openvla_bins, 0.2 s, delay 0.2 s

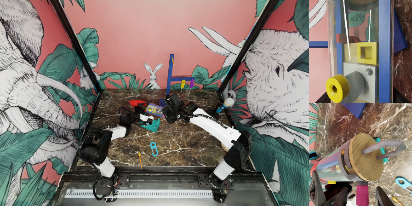R 66 75 800, -35 16 92, 48 87 3, 40. L -51 34 883, 68 -47 57, -6 73 68, 71. Camera 886, 0 -62 -78

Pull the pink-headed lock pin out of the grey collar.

128 128 128 127 129 128 0 128 128 128 127 127 128 83
